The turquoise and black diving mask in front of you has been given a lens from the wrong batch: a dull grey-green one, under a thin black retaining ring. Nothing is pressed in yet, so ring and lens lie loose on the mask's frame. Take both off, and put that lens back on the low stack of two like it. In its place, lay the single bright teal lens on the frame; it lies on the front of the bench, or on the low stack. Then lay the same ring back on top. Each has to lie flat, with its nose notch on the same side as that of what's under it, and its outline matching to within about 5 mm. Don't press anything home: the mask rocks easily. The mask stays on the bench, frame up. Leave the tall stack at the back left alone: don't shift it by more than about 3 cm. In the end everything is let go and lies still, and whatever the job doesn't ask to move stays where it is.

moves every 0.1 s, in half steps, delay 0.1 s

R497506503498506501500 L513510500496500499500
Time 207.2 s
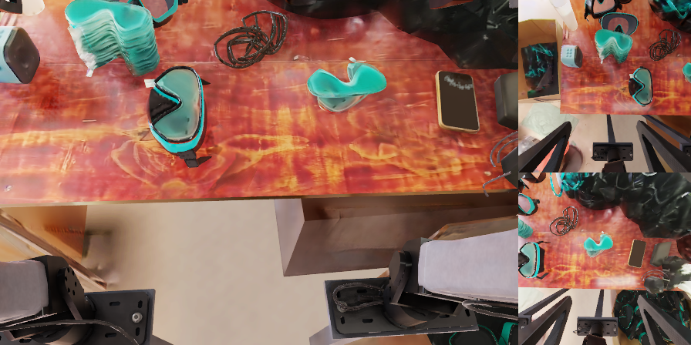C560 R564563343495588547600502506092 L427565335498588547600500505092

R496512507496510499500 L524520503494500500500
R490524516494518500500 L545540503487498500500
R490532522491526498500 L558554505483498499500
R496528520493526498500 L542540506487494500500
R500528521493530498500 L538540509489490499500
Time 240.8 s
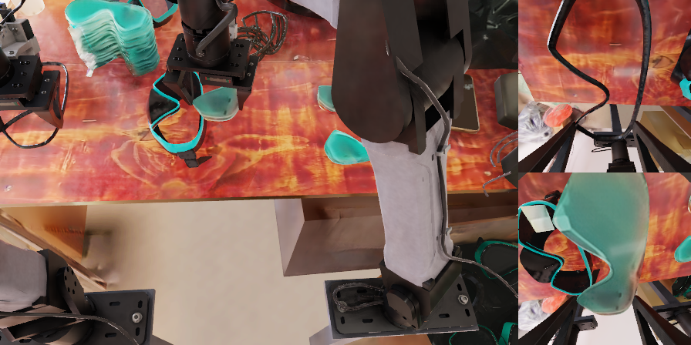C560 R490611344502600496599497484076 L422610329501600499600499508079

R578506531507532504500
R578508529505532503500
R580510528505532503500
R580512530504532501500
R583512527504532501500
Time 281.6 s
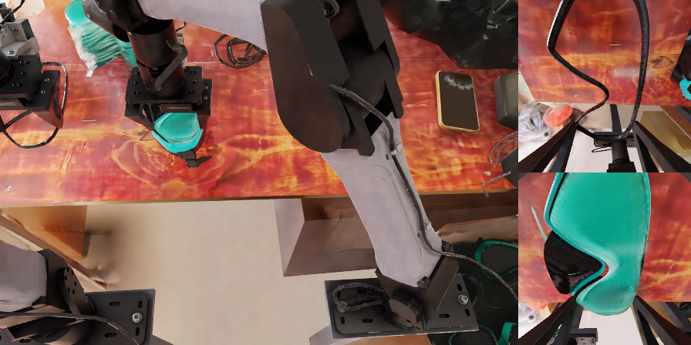C560 R472623342500600498600500505077 L422609329501600499600499508079

R499496502
R499496502
hold
hold
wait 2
R502498499500502500516
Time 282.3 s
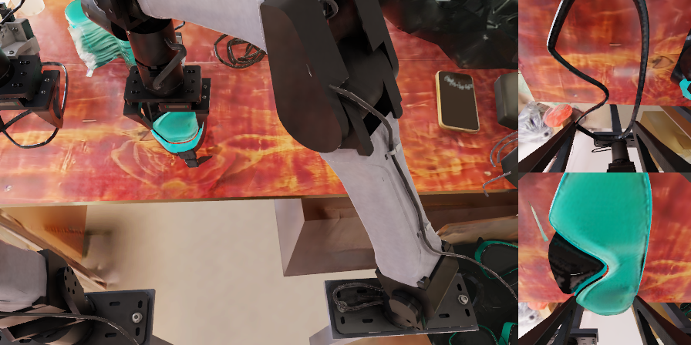C560 R471623342500600498600500505077 L422609329501600499600499508079

R502498499500502500516
R502498499500502500510
hold
hold
hold
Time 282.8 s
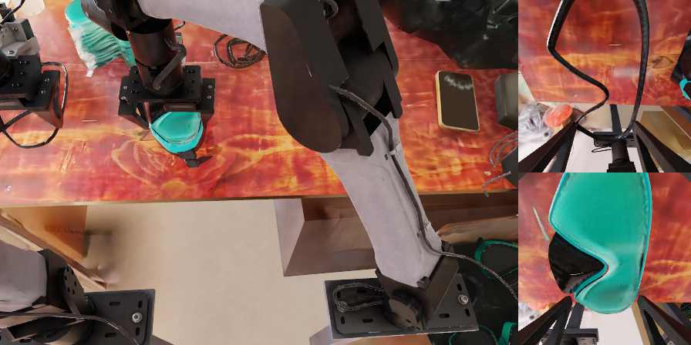C560 R471623342500600498600500504091 L422609329501600499600499508079

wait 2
R502494499
R502490499
R502480499
R502468499
R511450495
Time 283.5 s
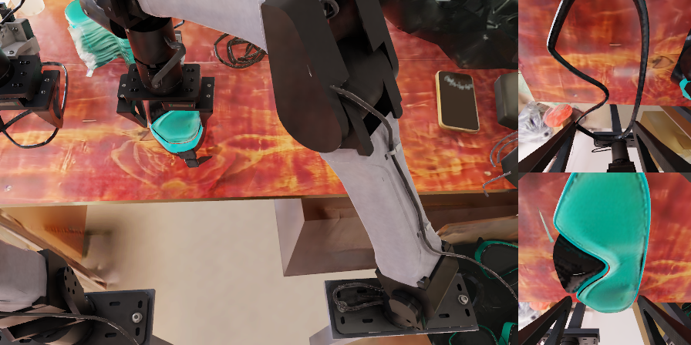C560 R470621343498600500600502504091 L422609329501600499600499508079

R526440488
R557446474494498493500 L511500501
R584450466494498493500 L520502504
R589454463494498493500 L523502506
R597458467 L540502509
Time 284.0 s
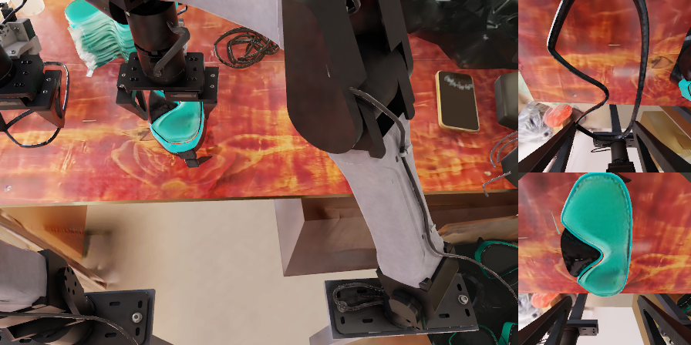C560 R474615340499600499600501503091 L423609330501600499600499508079

R597472469 L551502510500500500500
R593488468 L553504511
R582488475502494501500 L564506512
R580488480504494505500 L572506516
R576488481504494505500 L574508515
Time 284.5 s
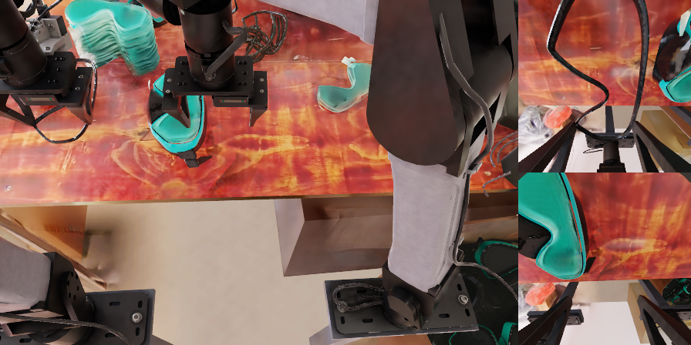C560 R493611334502600496600498502091 L436609332501600499600500504079

R580488480506494505500 L575510519501494502500
R581490478506494505500 L576512525501492502500
R579494476503492503500 L573512528501492502500
R568492482503492503500 L572510532502492501500
R554496486503492503500 L569506536506490500500
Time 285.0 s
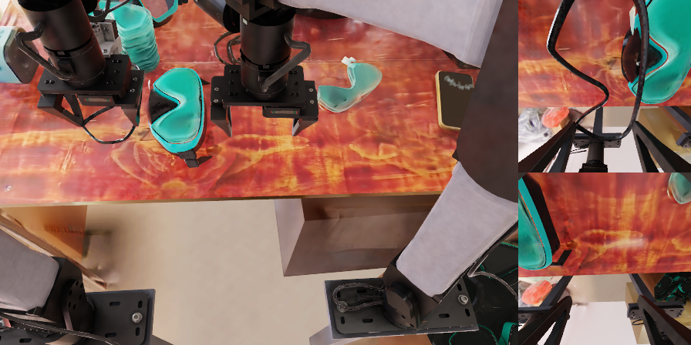C560 R509610330500600497600500501091 L451612334500600497600500502079

R545498484502492501500 L565506535506492500500
R536500487502492501500 L550504529504492501500
R530498489502494501500 L542506527504492501500
R527498492 L535506525504494501500
R524498491 L534506523504494501500
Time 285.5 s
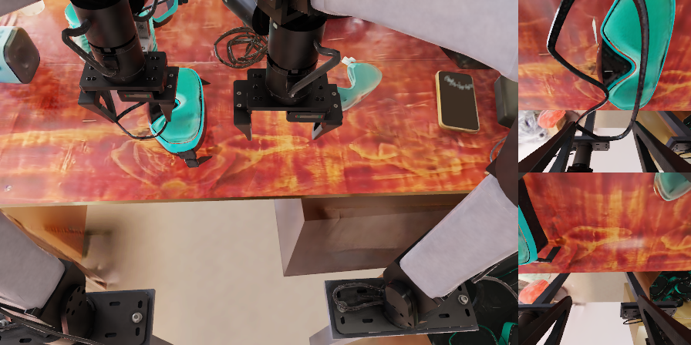C560 R514610328500600498600500502091 L461613336500600497600500503079

R522498491 L530506522504496501500
R520498492 L526504524504496501500
R519498492 L521504521
R515500493 L519506521
R514500492 L520510519
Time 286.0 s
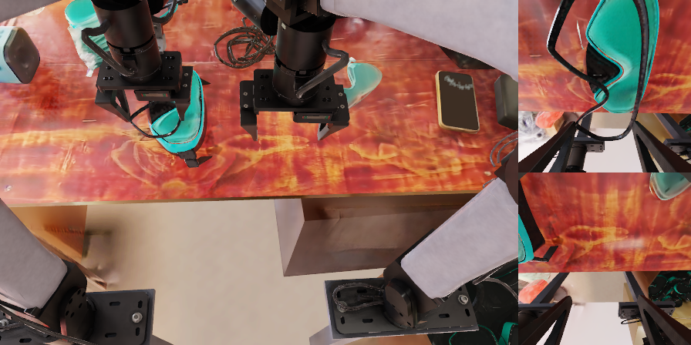C560 R516610328500600498600500503091 L465613337499600498600501505079

R512500492 L520512519
R512500492 L518508518
R509498495 L513506517
R506498498 L509504516
L509504516
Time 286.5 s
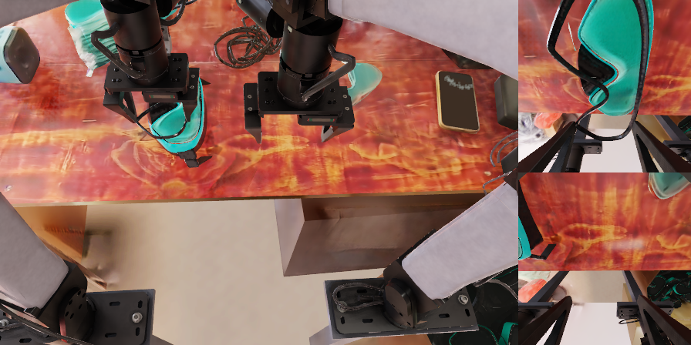C560 R517609327499600498600501504091 L467615338499600498600501505079

L508504514
L508504514
L506502513
L503500510
L502498506
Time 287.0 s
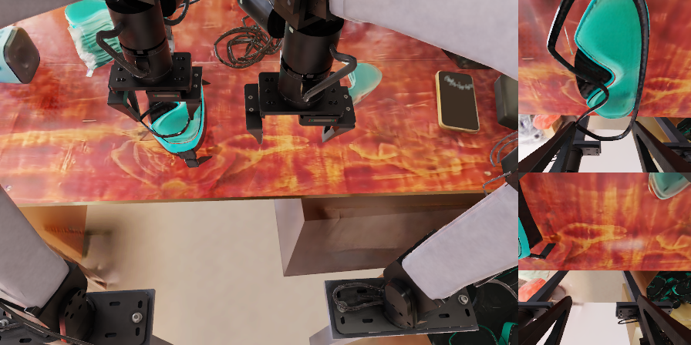C560 R517609327499600498600501505091 L468615339500600499600500505079

hold
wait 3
L499508496501502502500
L500514494500504500500
L503520497
L503526497
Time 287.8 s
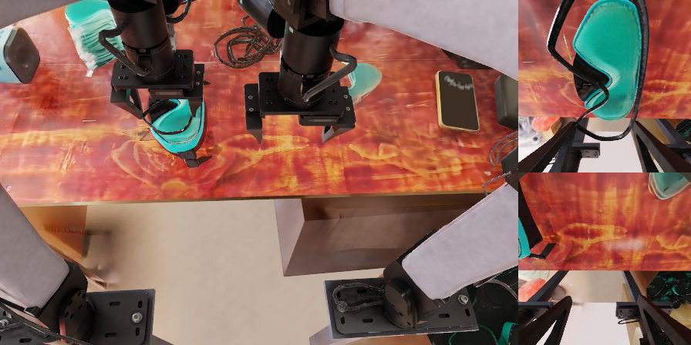C560 R517609327499600498600501505091 L469615341500600501600499505079

L505528494
L504532493494502502500
L503532491494502502500
L501528489
L498526488
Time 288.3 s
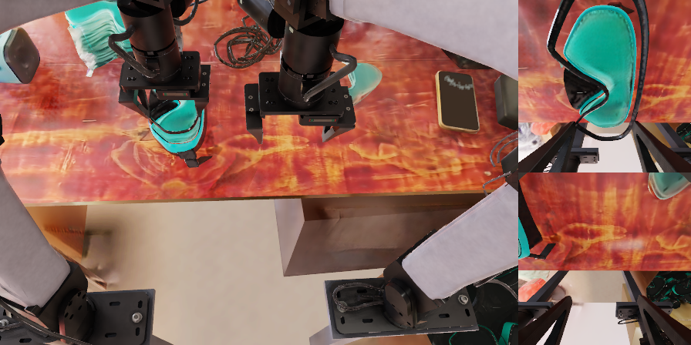C560 R517609327500600498600501505091 L471618343501600502600499504079

L496526487
L495524485495500504500
L495522485495500504500
L493518485494500502500
L491518484494498502500
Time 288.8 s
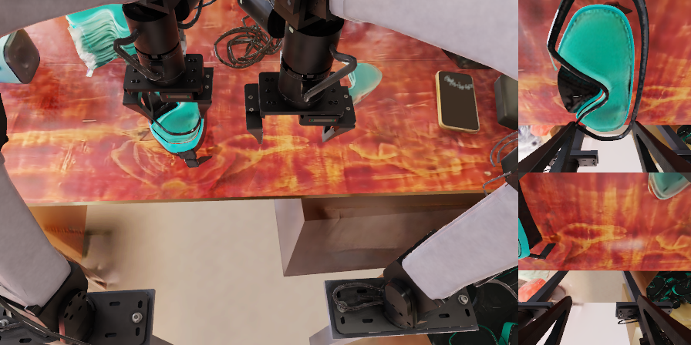C560 R517609327500600498600501505091 L472619343501600502600499503079

L491518484492498502500
L491516484492498502500
L492512486494500502500
L493508490
L496504495
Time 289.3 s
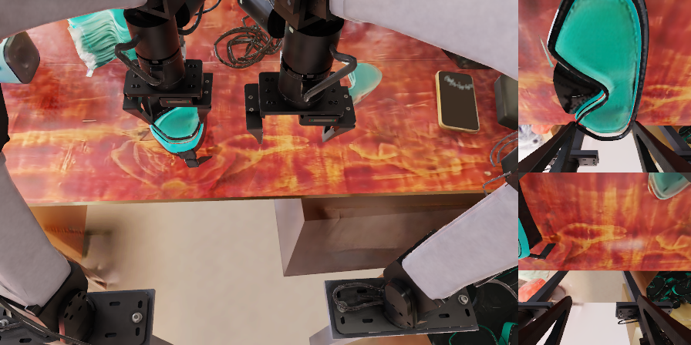C560 R517609327500600498600501505091 L471621341500600499600500504079

hold
hold
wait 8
L500498500500500500514
L500498500500500500513
L500498500500500500509
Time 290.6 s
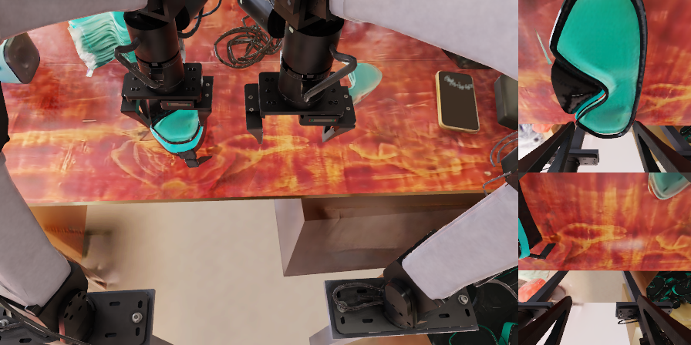C560 R517609327500600498600501505091 L471621341499600499600501504090

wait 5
L500494500
L500490500
L500478500
L500468500
L500448500
L498434494
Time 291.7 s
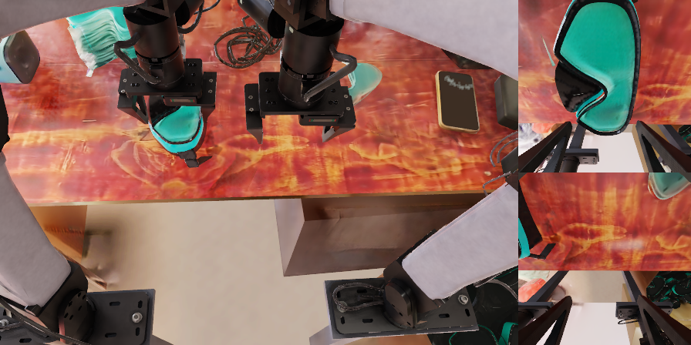C560 R517609327500600498600501505091 L471618342500600500600500504091

L497424490
L493422485
L492434481
L492446480
L492466480
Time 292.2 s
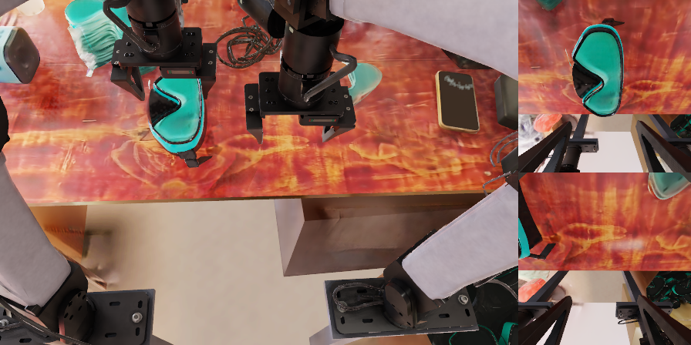C560 R517609327500600498600501505091 L472606343500600501600500504091

L492478481
L493484485
L495484489
L496484493
L496484493
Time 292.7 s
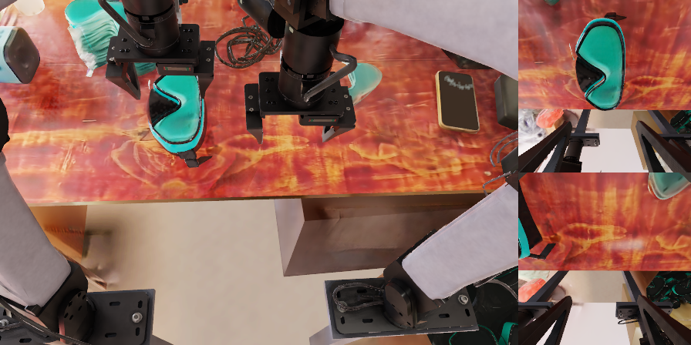C560 R517609327500600498600501505091 L471605342499600499600501504091

L496486495
L497490497
L499492498
L500494500
hold
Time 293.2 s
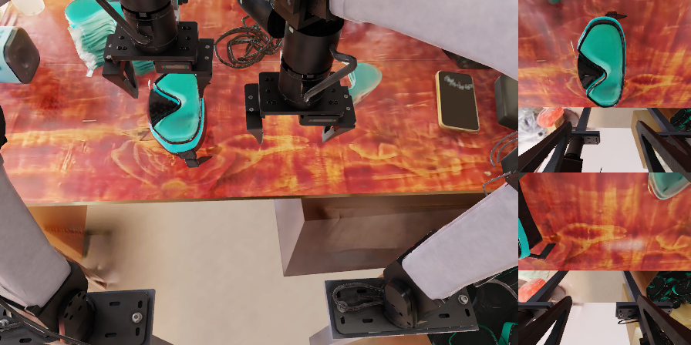C560 R517609327500600498600501505091 L471604341499600499600501504091

hold
hold
hold
hold
hold
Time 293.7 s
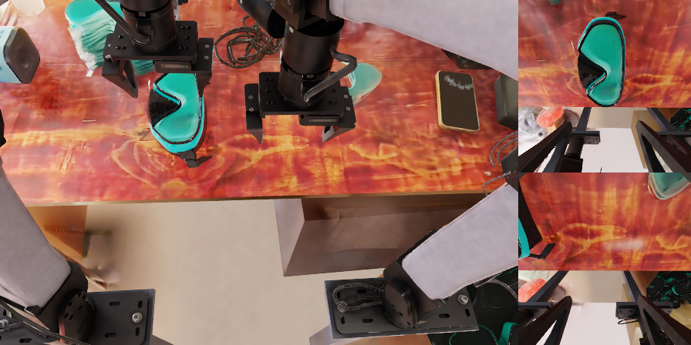C560 R517609327500600498600501505091 L471603341499600499600501504091

hold
hold
hold
hold
hold
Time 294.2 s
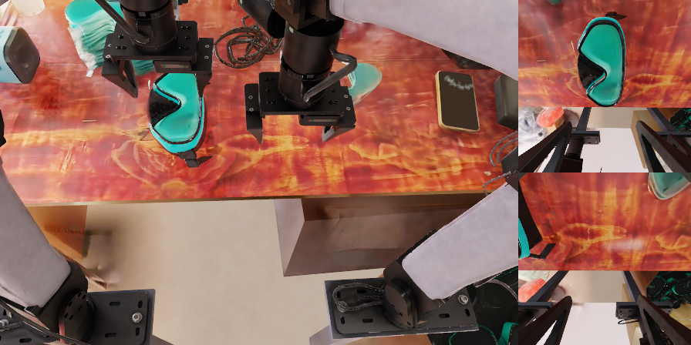C560 R517609327500600498600501505091 L471603341499600499600501504091

hold
hold
hold
hold
hold
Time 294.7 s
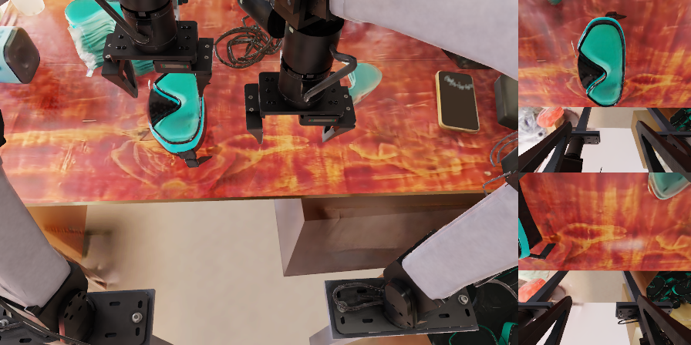C560 R517609327500600498600501505091 L471603341499600499600501504091

done
